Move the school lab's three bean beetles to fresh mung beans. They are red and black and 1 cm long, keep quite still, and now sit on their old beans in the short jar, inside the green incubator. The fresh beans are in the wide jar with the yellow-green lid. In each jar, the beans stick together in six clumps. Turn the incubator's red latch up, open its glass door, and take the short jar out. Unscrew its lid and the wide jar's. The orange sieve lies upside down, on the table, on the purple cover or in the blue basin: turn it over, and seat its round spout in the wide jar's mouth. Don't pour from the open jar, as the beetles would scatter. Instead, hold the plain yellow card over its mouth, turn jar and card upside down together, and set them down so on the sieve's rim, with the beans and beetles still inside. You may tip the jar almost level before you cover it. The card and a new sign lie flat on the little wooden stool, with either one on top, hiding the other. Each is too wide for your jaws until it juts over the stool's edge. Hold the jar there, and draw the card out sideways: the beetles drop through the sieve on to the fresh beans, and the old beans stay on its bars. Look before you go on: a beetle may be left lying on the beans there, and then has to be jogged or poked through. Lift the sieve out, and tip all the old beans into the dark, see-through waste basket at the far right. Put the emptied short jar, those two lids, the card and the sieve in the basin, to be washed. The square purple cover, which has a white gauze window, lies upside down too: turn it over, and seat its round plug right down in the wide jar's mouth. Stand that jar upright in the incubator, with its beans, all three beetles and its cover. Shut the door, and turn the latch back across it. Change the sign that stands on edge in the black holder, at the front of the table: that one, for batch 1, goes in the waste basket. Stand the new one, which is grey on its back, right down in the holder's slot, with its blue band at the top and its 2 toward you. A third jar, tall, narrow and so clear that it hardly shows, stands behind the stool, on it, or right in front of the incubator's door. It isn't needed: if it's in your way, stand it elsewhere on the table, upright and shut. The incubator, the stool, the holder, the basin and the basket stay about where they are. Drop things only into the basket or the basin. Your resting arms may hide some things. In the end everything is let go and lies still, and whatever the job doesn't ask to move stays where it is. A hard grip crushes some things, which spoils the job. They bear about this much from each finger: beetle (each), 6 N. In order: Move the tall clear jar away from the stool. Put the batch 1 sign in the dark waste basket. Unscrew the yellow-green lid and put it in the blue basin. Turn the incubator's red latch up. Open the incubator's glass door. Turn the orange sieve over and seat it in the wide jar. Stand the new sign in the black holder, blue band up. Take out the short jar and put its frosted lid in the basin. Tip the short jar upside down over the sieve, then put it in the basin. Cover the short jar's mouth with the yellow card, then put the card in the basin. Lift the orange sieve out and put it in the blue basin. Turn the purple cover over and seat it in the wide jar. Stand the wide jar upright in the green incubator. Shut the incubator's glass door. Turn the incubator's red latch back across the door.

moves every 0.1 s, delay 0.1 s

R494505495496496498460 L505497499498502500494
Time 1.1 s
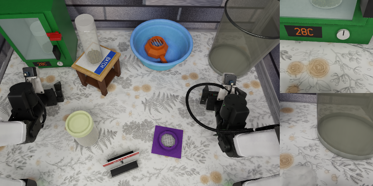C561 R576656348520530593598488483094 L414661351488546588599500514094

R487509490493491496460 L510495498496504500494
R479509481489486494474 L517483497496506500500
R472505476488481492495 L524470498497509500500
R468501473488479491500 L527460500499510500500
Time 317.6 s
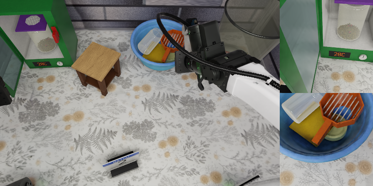C561 R536630359488570570599501515000 L396627334484543589598499518000

L471490480490502499500
L470490491495503500500
L471498499497504500500
L484502500498505500500
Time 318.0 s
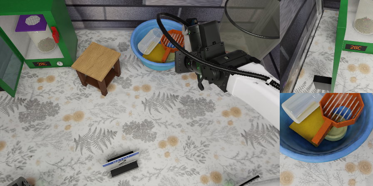C561 R536630359488570570599501515000 L384624329480550584597500523000

L484496509499503501500
L482491518500501501500
L483490517
L493491525502499502500
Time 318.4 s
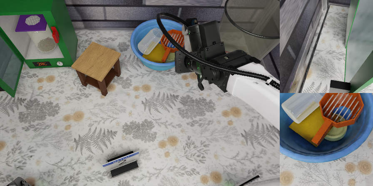C561 R536630359489570571599501515000 L377625332481554582597499523000

L502491531503499502500
L504489532503499502500
L513488528505498502500
L523488520506498503500
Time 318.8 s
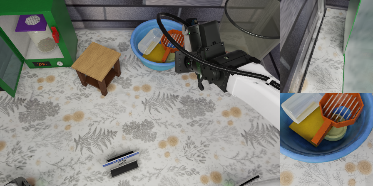C561 R536630359489570571599501515000 L378626341483554582598499521000

L521488513506498502500
L527491509506499502500
L531491506508498502500
L534491505508499502500
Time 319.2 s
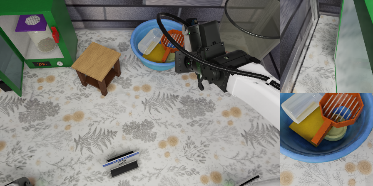C561 R537630359489570571599501515000 L385625347482551584598500521000

L538490509509500502500
L533489513510499502500
L531489515510499502500
L530489520510500501500
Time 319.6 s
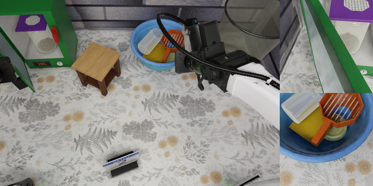C561 R537630359489570571599501515000 L398624351484546587598500518000

L527491524509500501500
L526494526508501501500
L524494531508502501500
L521490532509502501500
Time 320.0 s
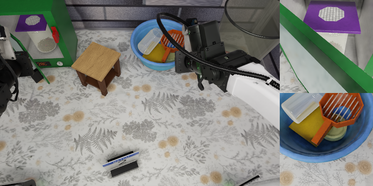C561 R537630359489570571599501515000 L408625359486542590599501515000

L518485533510502500500
L512483523509501500500
L508482520508501500500
L507483518507501500500
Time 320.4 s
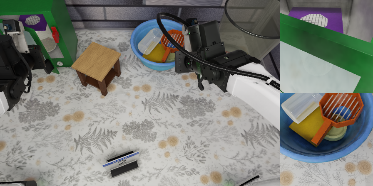C561 R537630359489570571599501515000 L414627367488539591599500513000

L507485520507501500500
L507486518507501500500
L506486514507501500500
L505486511506501501500
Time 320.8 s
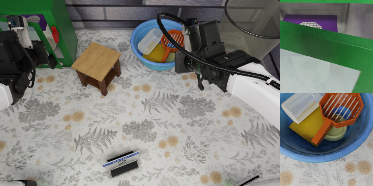C561 R536630359489570571599501515000 L415626372489537592599500512000

L505487511505501500500
L505488511504501500500
L505489512504501500500
L505490510504501500500
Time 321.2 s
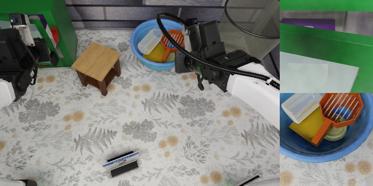C561 R536630359489570571599501515000 L416626375489536593599500511000

L504490507504501500500
L504490504504501500500
L503489503503501500500
L503489503503501500500
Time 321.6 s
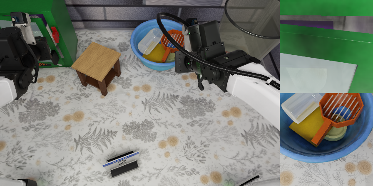C561 R536630359489570571599501515000 L416626376490535593599500511000

L503489503503501500500
L502491502503501500500
L502494501
L501495501
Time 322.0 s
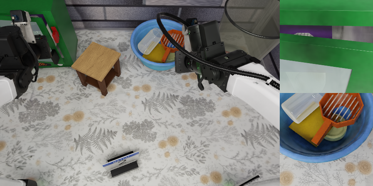C561 R536630359489570571599501515000 L417625377490534594599500511000

L501496500
L500497500
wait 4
L500499501
L500499503
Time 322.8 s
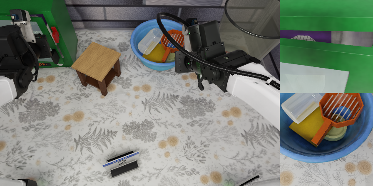C561 R536630359489570571599501515000 L417624377490533594599500511000

L500499506
L500501508
L500505507
L500509508499500500500
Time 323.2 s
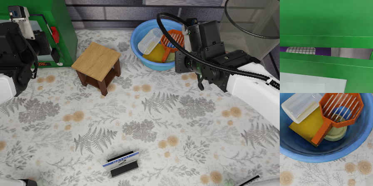C561 R536630359489570571599501515000 L417621378490530595599500511000

L500510508
L500510508
L500510508
L500510509
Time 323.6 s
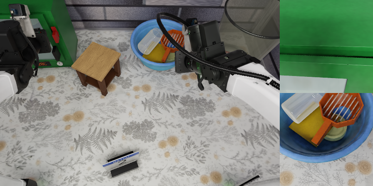C561 R536630359489570571599501515000 L417621381490529595599500511000

L500510508
L500500500500500500500
hold
L500500499
